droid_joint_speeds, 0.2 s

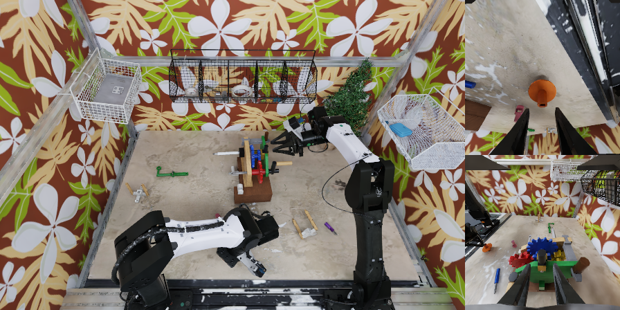R joints 8 134 125 -64 -75 -74, 463 -75 224, -6 97 -24, 100 7 1, 34. L joints -65 95 62 -63 -14 63, 141 90 74, 18 19 -97, -75 66 -1, 35. Camera -125 85 874, 64 -1 -77, -1 -100 0

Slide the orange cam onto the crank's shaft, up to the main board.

[0.00, 0.00, 0.00, 0.00, 0.00, 0.00, 0.61, 0.04, 0.08, -0.15, 0.21, 0.00, 0.05, 0.61]
